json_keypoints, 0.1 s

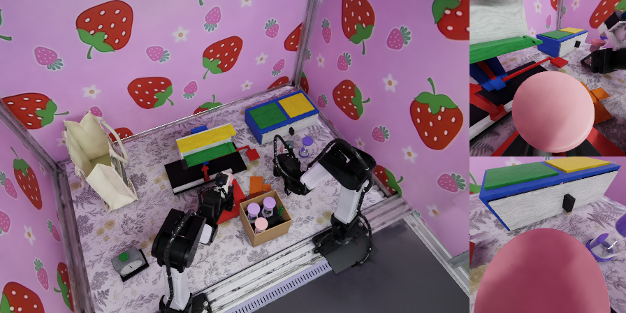R 364 -283 24, 78 -35 -51, -42 -91 -3, 51. L 330 -14 64, 66 -67 -34, -71 -70 0, 35. Camera -185 196 1096, 50 -24 -83, -43 -90 -1
{"right": {"points": [269.8, -241.2, 85.9, 378.9, -251.1, 25.4, 348.9, -315.2, 23.3]}, "left": {"points": [251.5, 66.6, 104.8, 310.6, -33.5, 64.1, 350.2, 5.2, 64.0]}}

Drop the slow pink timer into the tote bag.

{"right": {"points": [269.4, -241.3, 86.5, 378.4, -251.3, 25.7, 348.5, -315.4, 23.9]}, "left": {"points": [251.6, 66.7, 104.8, 313.7, -30.5, 64.1, 347.2, 2.4, 63.9]}}
